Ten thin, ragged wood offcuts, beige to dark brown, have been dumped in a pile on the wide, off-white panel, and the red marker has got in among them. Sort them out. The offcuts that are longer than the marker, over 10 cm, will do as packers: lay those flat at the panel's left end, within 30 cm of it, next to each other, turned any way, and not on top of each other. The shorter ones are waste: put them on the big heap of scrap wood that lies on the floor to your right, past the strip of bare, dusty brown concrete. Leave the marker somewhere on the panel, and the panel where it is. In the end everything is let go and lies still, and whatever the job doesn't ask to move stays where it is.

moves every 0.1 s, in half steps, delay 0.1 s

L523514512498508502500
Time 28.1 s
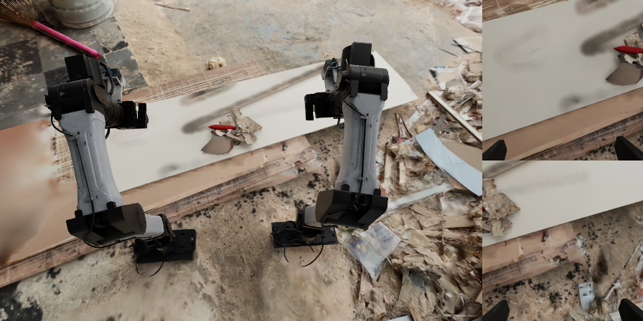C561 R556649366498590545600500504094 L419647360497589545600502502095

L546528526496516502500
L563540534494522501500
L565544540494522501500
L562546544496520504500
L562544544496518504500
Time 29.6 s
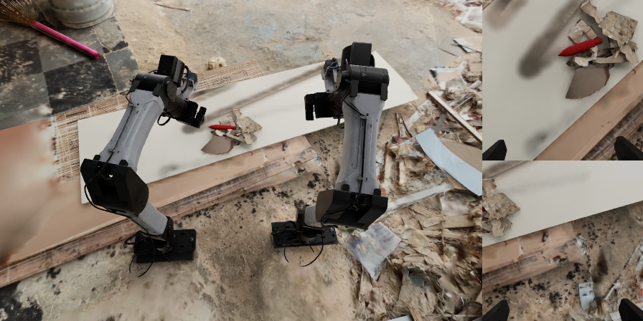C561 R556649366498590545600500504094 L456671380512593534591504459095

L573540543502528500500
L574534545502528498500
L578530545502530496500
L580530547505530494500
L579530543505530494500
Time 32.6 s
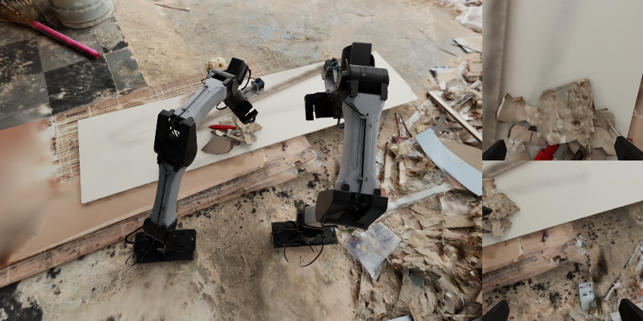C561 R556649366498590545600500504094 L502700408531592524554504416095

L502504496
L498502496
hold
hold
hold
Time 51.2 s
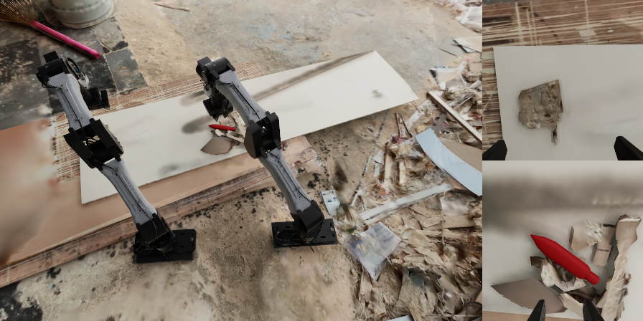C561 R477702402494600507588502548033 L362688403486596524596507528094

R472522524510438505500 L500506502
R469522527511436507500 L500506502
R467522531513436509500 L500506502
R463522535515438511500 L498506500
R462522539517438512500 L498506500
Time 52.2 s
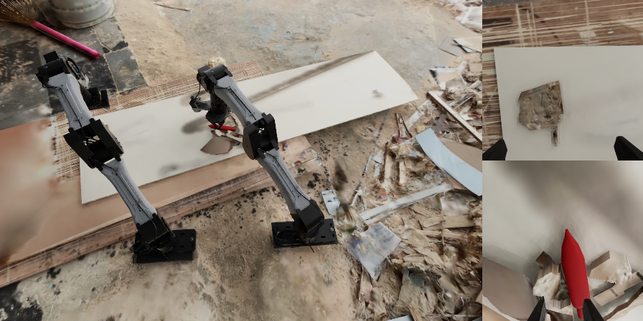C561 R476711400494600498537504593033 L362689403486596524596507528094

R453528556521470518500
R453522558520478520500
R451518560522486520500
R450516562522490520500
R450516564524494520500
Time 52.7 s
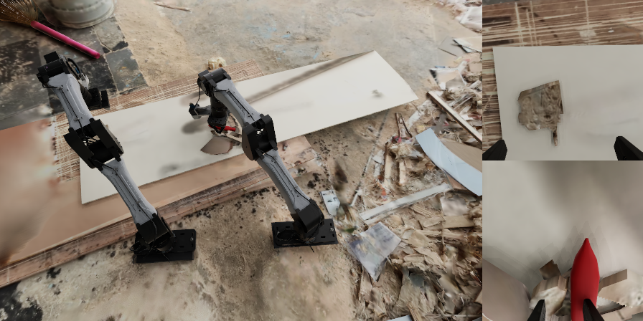C561 R476716399495600494524507597033 L362689403486596524596507528094

R448522564522494520500
R448524562522494520500
R448522562522494520500
R448522562522494520500
R448522562522496520500
R448522562522496520500
R448522562522496520500
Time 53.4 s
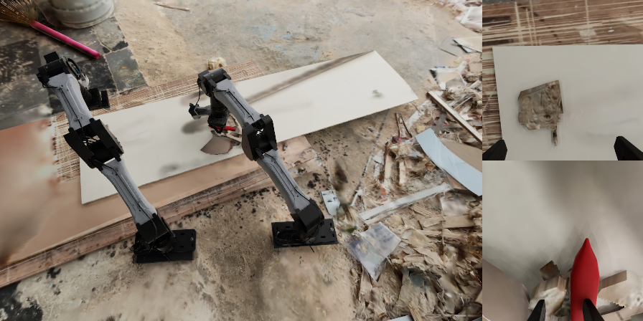C561 R476716399495600494523507597033 L362689403486596523596507528094

R450522562522496520500
R451522560522496518500
R453522560522496518500
R453520558521496518500
R453520558521498518500
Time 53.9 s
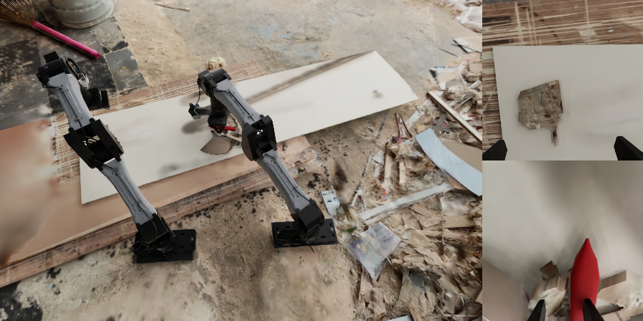C561 R476716399494600494522507597033 L362689403486596524596507528094

R453520558521498518500
R453520558521498518500
R453520558521498518500
R451520558521498518500
R453520558521498518500
R453520558521498518500
R500500500500500500500
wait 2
R498502504
R498502504
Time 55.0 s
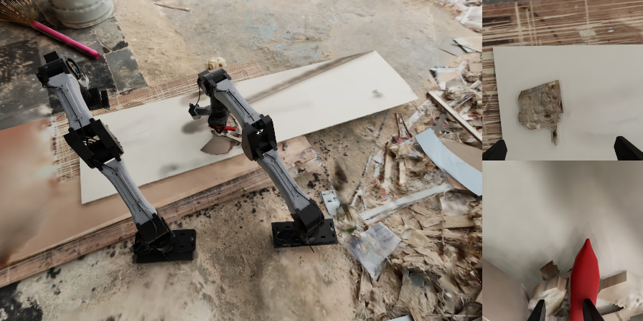C561 R476716399494600494522507597033 L362689403486596524596507528094

R498500504
R498498504
R498498504
R498498504
R498498504
R498498504
R498498504
R498498504
R498498504
R498498504
R498498504
R498498504
R498498504
R498498504
R498498504
R498486504506500503500
R498474504507500507500
R499462506511500509500
R495450512517502512500
R483442537528502519500
R471424554540502526500
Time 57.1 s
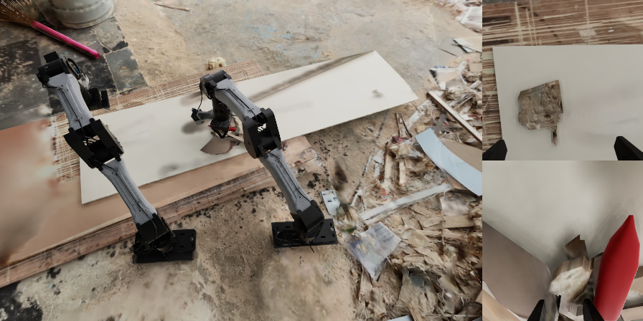C561 R480716393498599487521513597033 L362689403486596523596507528094

R449436572541502534500
R430450586542502542500
R419466597542502544500
R430466588539502538500
R441478579533502531500
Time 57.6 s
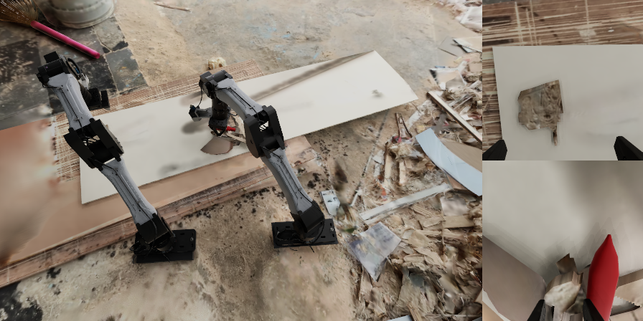C561 R475715396489599493521509597033 L362689403486596523596507528094

R447490572530502527500
R452498568528502525500
R454498564526502522500
R454502564526502522500
R454508562524502522500
R452514562524502522500
R450520564524502520500
R450524564524502520500
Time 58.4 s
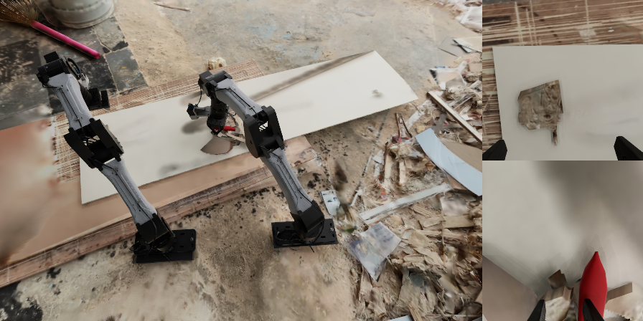C561 R473716398485599495520508598033 L362689403486596523596507528094

R450526564524502520500
R453526560522502520500
R453526560522502520500
R453526560522502520500
R453526560524502520500
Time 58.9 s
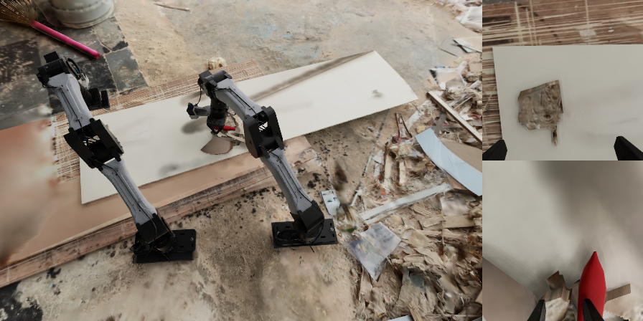C561 R473716398485599495520508598033 L362689403486596523596507528094

R453526560524502520500
R453526560522502520500
R453526560522502520500
R453526560524502520500
R453526560524502520500
R453526560524502520500
R453526560524502520500
R453526560524502520500
R453526560524502520500
R500500500500500500500
hold
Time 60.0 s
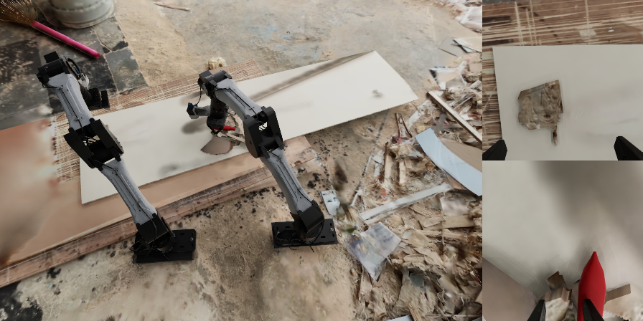C561 R473716398485599495520508598033 L362689403486596523596507528094

R498500504
R493502511
R493502513506502503500
R493502515506502503500
R490502517508502503500
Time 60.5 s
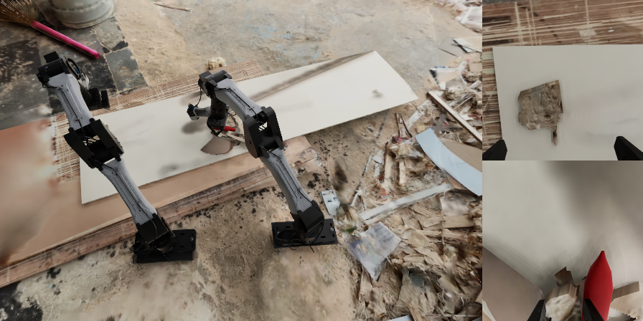C561 R473715397486599492520511597033 L362689403486596523596507528094

R492500517508502505500
R492498517508502505500
R492498517508502505500
R492498517508502505500
R492498517508502505500
R492498517508502505500
R493498515508502503500
R495498514506502503500
R495498514506500503500
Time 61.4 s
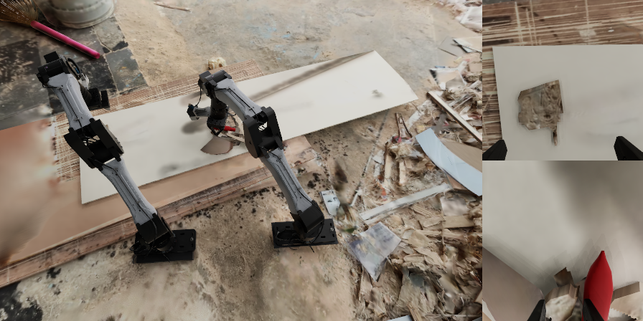C561 R473715397486599492520511597033 L362689403486596523596507528094

R493498511
R495498510
R495498510
R495498510
R495498510
R495498510
R495498510
R495498508
R497498506
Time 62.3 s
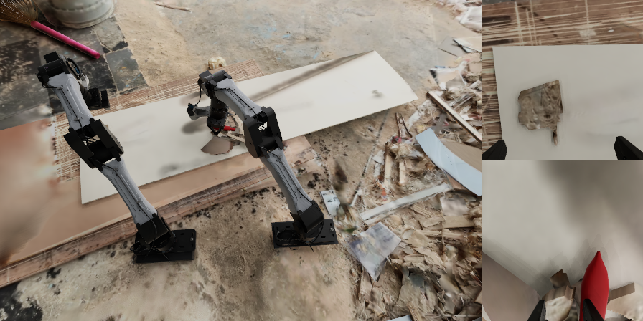C561 R473715398485599494520509598033 L362689403486596523596507528094

hold
R505500494
R507500491
R507498489
R507498489
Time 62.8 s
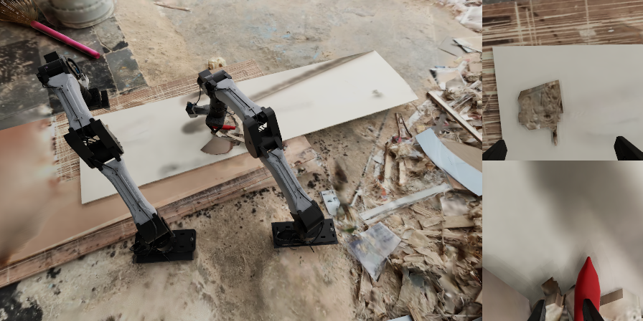C561 R471716400483599497520507598033 L362689403486596523596507528094

R507498489
R507498491
R507498491
R507498491
R505498492
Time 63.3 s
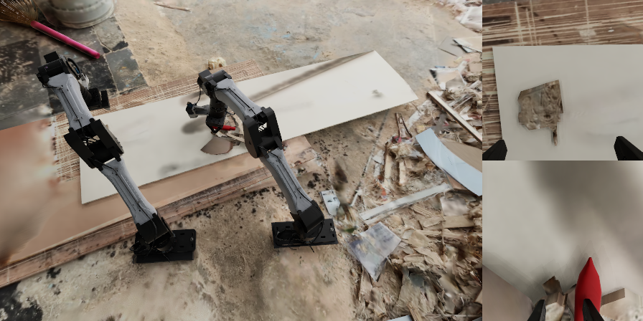C561 R472716399484599496520508598033 L362689403486596523596507528094

R504498496
R504498498
hold
hold
R502488498506500505500
R502478500511502511500
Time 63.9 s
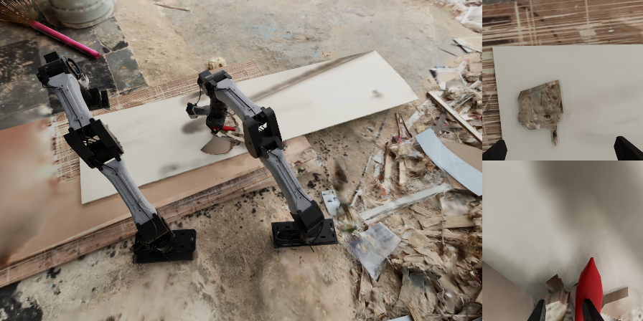C561 R472716399484599495520508598033 L362689403486596523596507528094

R497454506518502520500
R489430515527502531500
R477432536527502531500
R465432555527502531500
R458440565526502526500
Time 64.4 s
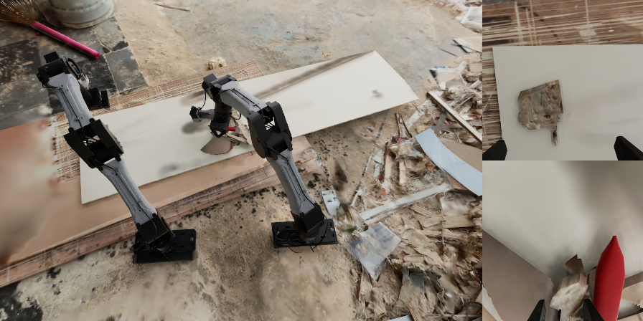C561 R475714395481598497520506598033 L362689403486596523596507528094

R463450557522500522500
R466464547516500520500
R470478542513500517500
R472486542511500515500
R477488534509500513500
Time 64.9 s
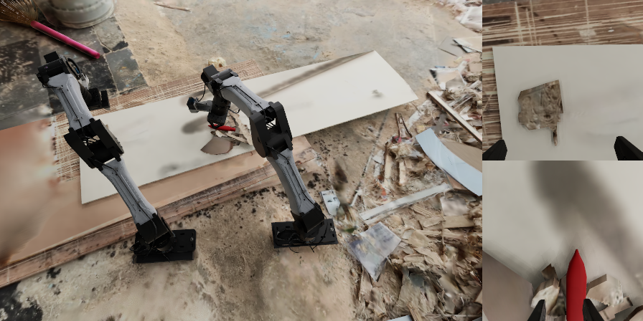C561 R472709401475597505521500598033 L362689403486596523596507528094

R479486528509500513500
R482484522507498513500
R482482521507498513500
R482482521507500513500
R482482521507500511500
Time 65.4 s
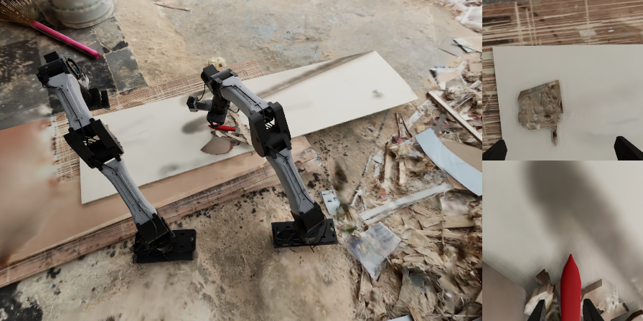C561 R471710402474596506521500598033 L362689403486596523596507528094

R484484519507500511500
R486488517507500509500
R493496509504500504500
R495498506
hold
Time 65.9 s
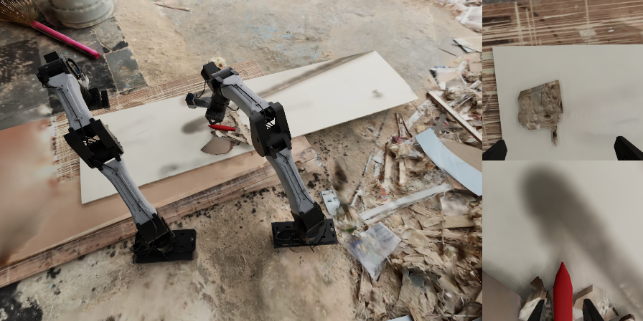C561 R469708405470595508521498598033 L362689403486596523596507528094

hold
hold
hold
hold
hold
hold
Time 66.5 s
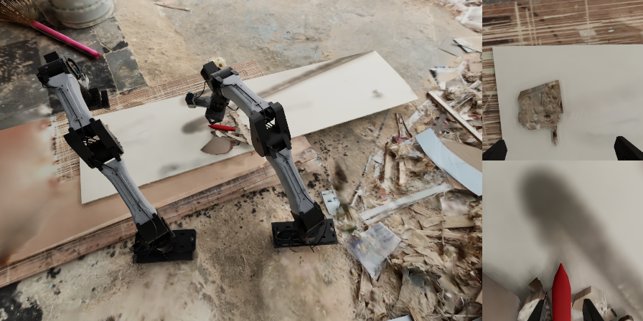C561 R469708405469595509521498598033 L362689403486596523596507528094

hold
R504518498496500498500
R508532499494500495500
R510542501494498495500
R510534501494498495500
R506528503
R502522504
R498518504
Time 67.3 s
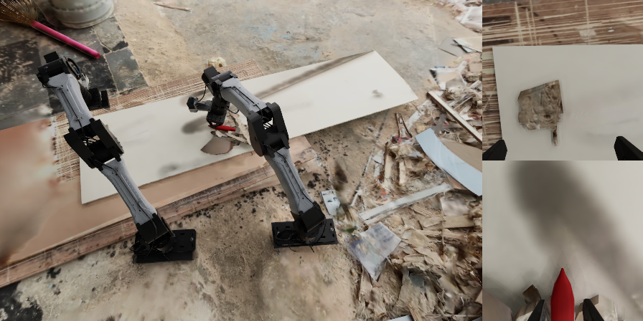C561 R470714405472596505520501598033 L362689403486596523596507528094

R496518504
R498516502
R498518500
R496524498
R496528496
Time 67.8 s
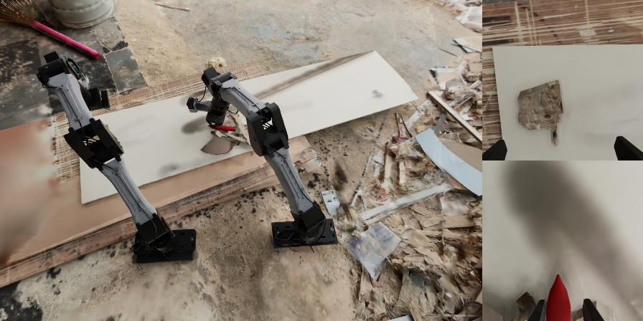C561 R469716406471595506520500598033 L362689403486596523596507528094

R501528494
R505526492
R507526493494500495500
R507524491494500495500
R505524490494500495500
